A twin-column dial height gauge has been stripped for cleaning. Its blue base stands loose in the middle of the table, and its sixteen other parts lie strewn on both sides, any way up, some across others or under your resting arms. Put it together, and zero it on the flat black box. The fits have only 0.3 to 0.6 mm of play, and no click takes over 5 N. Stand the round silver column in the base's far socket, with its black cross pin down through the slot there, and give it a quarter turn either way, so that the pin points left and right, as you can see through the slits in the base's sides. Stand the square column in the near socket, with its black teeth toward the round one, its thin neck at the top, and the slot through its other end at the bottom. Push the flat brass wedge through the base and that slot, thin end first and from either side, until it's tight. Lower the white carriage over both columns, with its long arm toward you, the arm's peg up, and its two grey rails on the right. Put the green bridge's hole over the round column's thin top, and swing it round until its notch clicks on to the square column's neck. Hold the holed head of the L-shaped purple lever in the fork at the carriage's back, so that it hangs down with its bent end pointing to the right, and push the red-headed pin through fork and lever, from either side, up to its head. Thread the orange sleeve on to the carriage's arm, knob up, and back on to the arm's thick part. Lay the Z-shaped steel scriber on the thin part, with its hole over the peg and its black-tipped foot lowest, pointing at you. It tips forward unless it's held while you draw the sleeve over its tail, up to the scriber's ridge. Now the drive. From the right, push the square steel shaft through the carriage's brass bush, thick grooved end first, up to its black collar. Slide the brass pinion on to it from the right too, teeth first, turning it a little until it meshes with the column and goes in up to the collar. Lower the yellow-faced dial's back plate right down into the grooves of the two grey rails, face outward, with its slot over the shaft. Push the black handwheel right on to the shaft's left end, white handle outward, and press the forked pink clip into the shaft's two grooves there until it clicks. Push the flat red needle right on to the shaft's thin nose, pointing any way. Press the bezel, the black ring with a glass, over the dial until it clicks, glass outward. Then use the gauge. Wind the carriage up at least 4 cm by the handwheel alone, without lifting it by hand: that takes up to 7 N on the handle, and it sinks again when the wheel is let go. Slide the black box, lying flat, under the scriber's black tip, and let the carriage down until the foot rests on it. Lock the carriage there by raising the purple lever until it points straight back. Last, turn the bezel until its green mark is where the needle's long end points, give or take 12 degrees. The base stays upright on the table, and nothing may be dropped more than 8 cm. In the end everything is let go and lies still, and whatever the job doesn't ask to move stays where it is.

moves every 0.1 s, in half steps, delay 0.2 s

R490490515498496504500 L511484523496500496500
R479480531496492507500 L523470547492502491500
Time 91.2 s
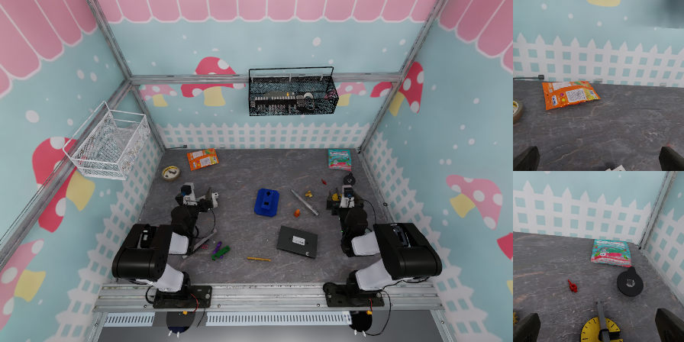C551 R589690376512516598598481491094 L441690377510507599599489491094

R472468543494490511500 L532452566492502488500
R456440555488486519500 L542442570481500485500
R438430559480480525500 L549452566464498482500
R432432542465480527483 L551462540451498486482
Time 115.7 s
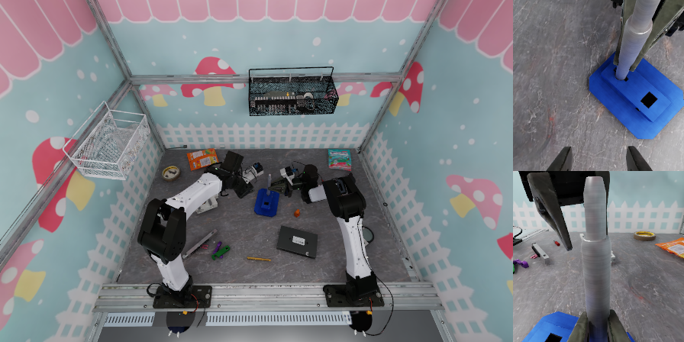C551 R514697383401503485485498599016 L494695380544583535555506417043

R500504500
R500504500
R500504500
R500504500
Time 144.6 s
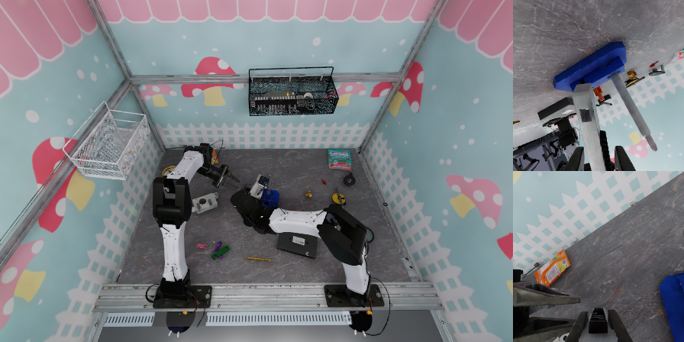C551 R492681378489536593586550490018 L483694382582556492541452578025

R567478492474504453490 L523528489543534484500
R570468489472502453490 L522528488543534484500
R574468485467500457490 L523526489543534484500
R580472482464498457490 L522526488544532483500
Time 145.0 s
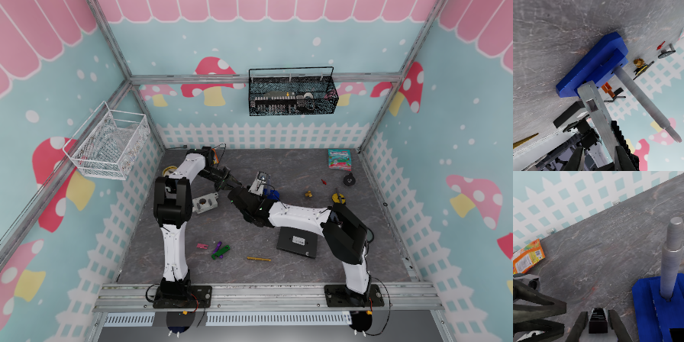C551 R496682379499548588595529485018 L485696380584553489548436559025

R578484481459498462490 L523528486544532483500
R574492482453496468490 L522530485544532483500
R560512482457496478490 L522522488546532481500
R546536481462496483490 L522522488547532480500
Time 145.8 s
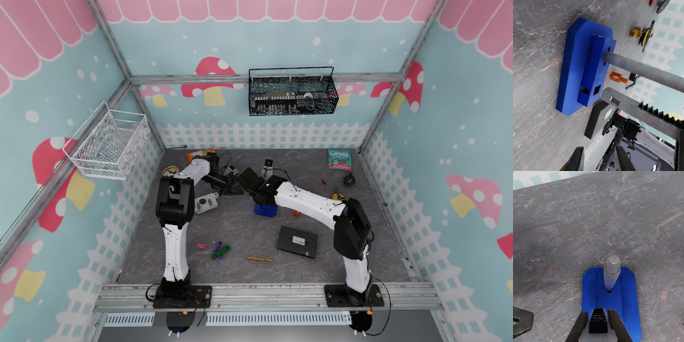C551 R508682379509572569598504483018 L490701376587546484548413512025

R513514493496502493490 L520524484547528480500
R514510495497502494490 L519524482547528480500
R514510495497502494490 L519520482549528479500
R510508496 L519518482550528477500
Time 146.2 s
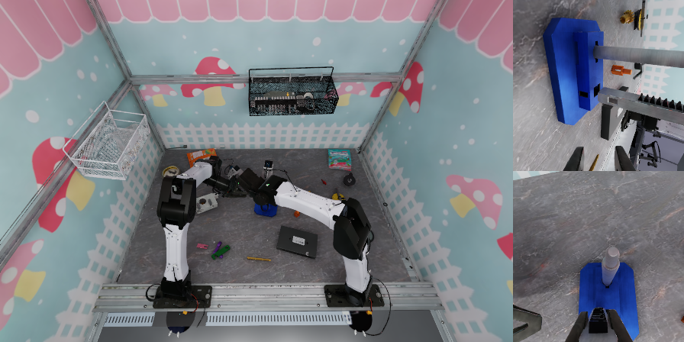C551 R508683378509573567599503484018 L493703374588544482542410486025

R510508496 L520520481550528477500
R507504499 L520520481550526477500
R506502500 L519518482547524480500
L516516482544522480500
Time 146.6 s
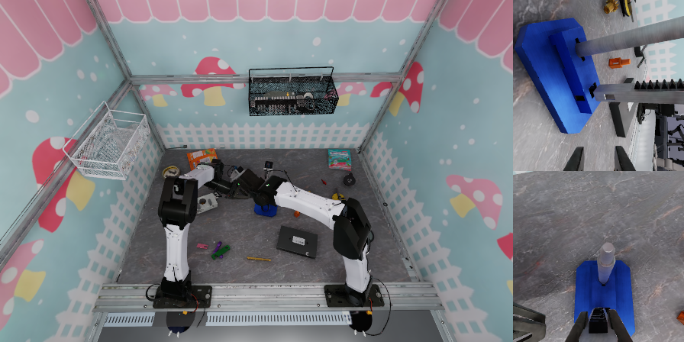C551 R509684378511574566599500484018 L495705371589540480531413461025

L515512486539518483500
L513510485537518481500
L515510483537518481500
L513508485534518481500
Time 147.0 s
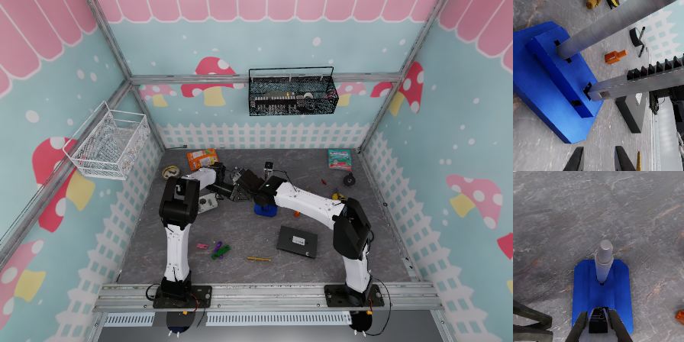C551 R509684378511574566599500484018 L497707370590539479521420443025

L509508486523512486500
L507506490514508489500
L503508492507504493500
L503508492503502494500
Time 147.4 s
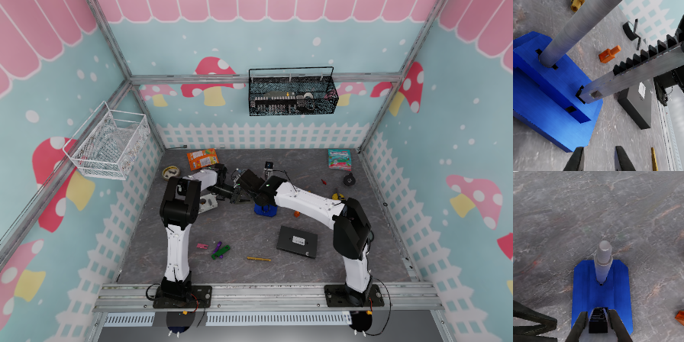C551 R509684378511574566599500483018 L498707369590537478513428432025

L503508492500502494500
L503508492
L503506494
L503506494
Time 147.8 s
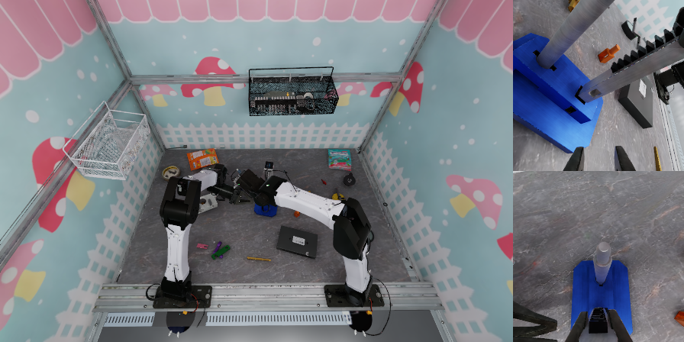C551 R510684378512574566599500483018 L498708368591536478511429431025

L502506496
L500506497
L500506500
L500506500
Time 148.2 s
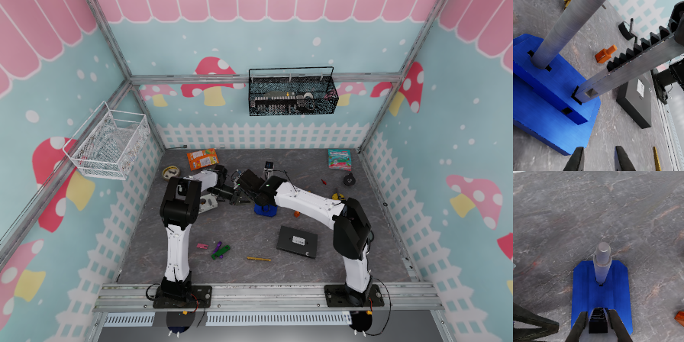C551 R510684378512574566599500483018 L498708368591534477510429431025

L500506500
L500504500
hold
hold
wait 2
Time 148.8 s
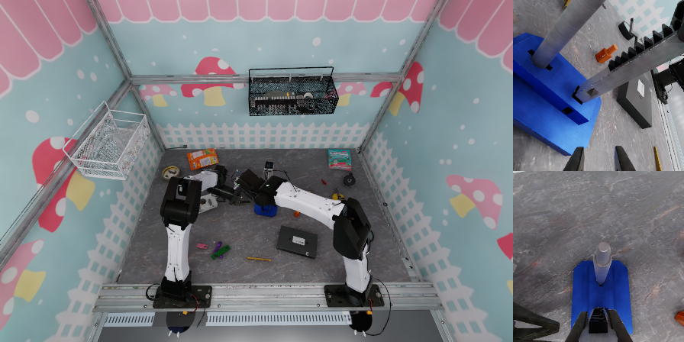C551 R510684378512574566599500483018 L498708368591534477510429431025

R500504500
R503506500499498499490
R504510499
R504510502497498500490
R501504501
hold
R494498500
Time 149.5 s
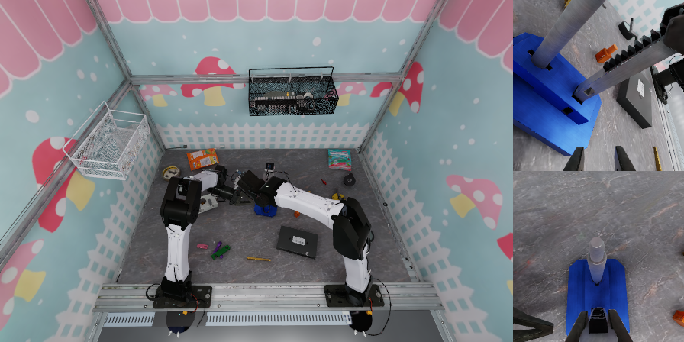C551 R511686378513574566598498482018 L498708368591534477510428431025

R494498500
R494498500
R494498500
R496498498
R496498498
hold
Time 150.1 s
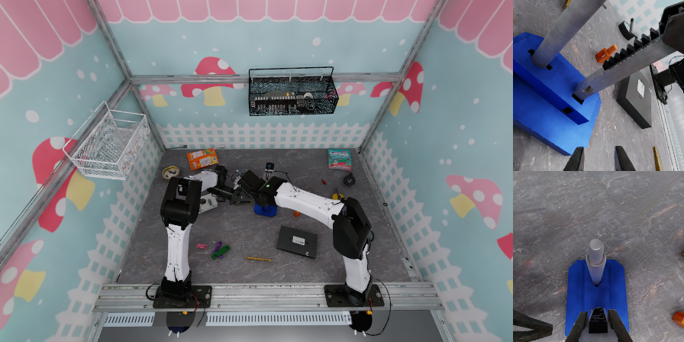C551 R511686378513574566599498483018 L498708368591534477510428431025

hold
hold
hold
R501494499
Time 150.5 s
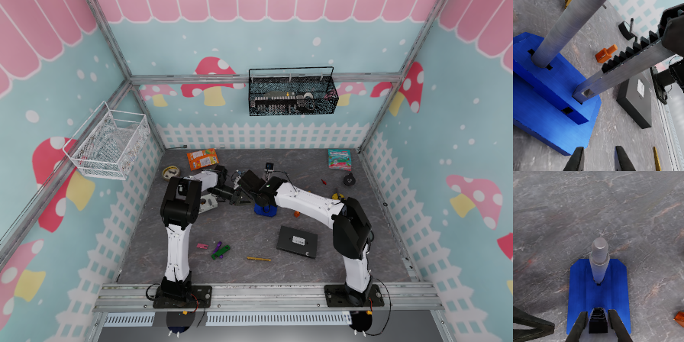C551 R510687378511575565599499484018 L498708368591534477510428431025

R501494499
R501496499
R500498500
R500500500
R500502500500500500490
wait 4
R500502500
R499504501499500499490
R499506501
R499506501
R499506501
R499506501
R499506501
R499506501
R499506501
R499506501
R499506501
R499506501
R499506501
R499506501
R499506501
R499504501
R499504501
R499504501
hold
hold
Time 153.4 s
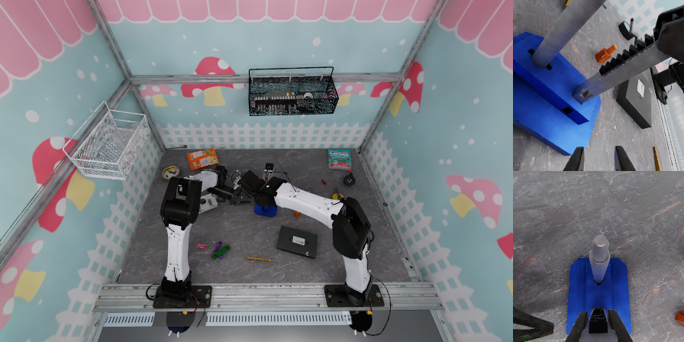C551 R510687378512575565599499484018 L498708368591534477510428431025

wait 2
R500502500
R503500500503500503490
R500502497
R497504494503502503490
R499504493
R499506493
R499508493
R497508494
R500508497
R501508501503500500490
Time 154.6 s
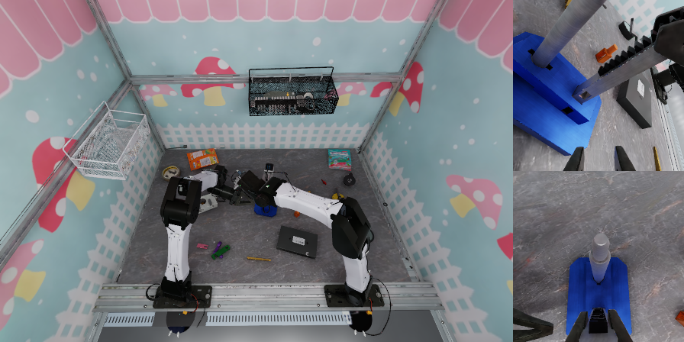C551 R510688378512575565599499483018 L498708368591534477510428431025

R503510503503498500490
R500510503503494500490
R499510501503494503490
R501510501503494503490
R499512499501494501490
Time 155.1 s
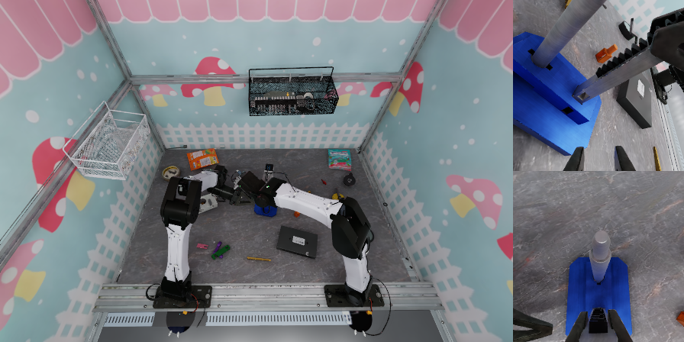C551 R510688378511575565599499484018 L498708368591534477510428431025

R496514496
R496514496500498500490
R496516493
R495518494500502500490
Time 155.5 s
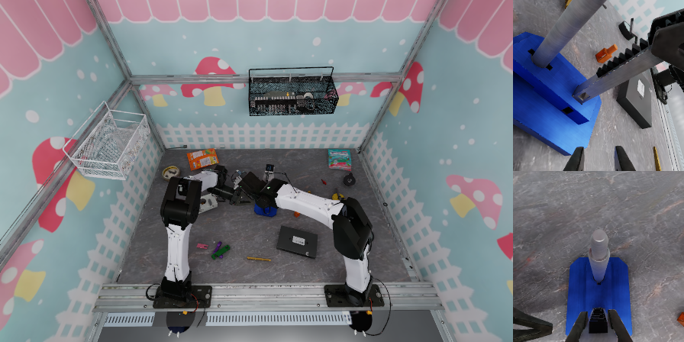C551 R510688378511575565599499484018 L498708368591534477510428431025

R495520494
R496520496500504500490
R496522498
R499522501
R501518504
R504510504
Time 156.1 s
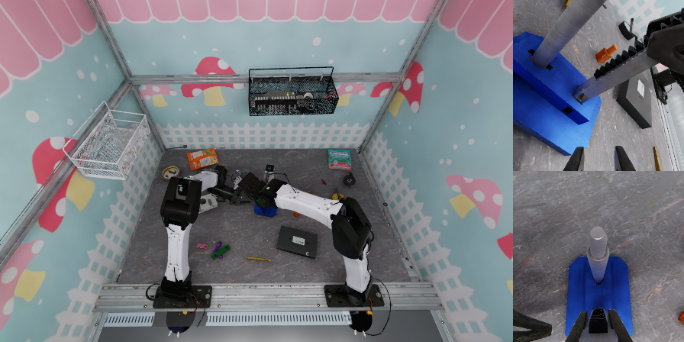C551 R510690378512575565599499483018 L498708368591534477510428431025

R501512501503498500490
R501512501503496500490
R503514500501494501490
R499514496501492501490
R496514493501492501490
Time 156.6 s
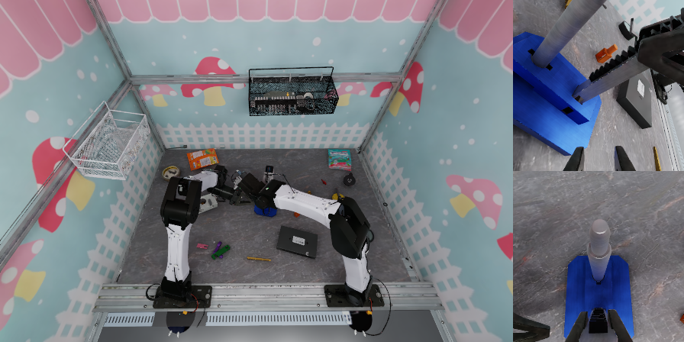C551 R510691378512575565599499484018 L498708368591534477510428431025

R493516493500494500490
R492518494
R492520494500496500490
R492520497500500500490
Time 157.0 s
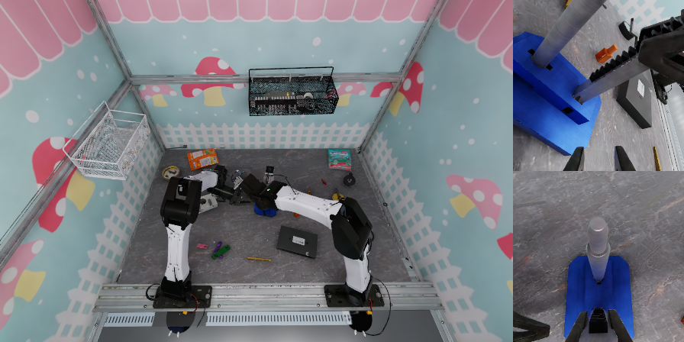C551 R511691378511575566599500484018 L498708368591534477510428431025

R496522501500502500490
R500524506500506500490
R501522504
R500522503
R501520501
R503514500
R500512500500500500490
R500510500500498500490
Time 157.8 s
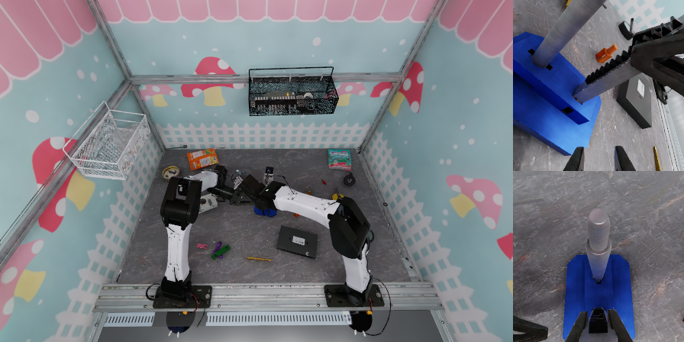C551 R510692378512575565599499483018 L498708368591534477510428431025

R500510500
R500510500
R500510500
R500510500
R500508500
R500506500
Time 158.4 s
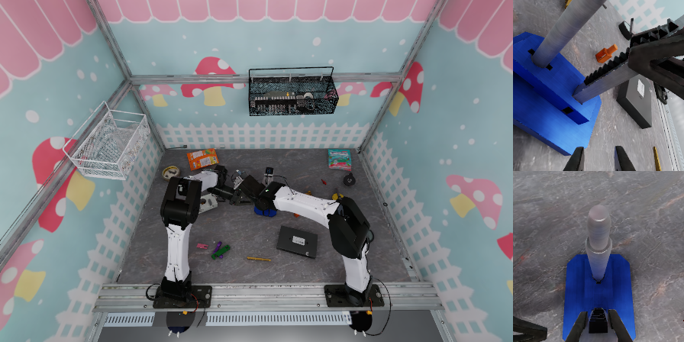C551 R510693378512575565599499483018 L498708368591534477510428431025

R500506500
R500504500
R500504500
R500504500
R500504500
R500504500
R500504500
R500504500
R500504500
R500502500 L487476507513498507500
R499500501 L476450512525494515500
R499500501500500500514 L466422516536492521500
R499500501500500500513 L460396516545490524500
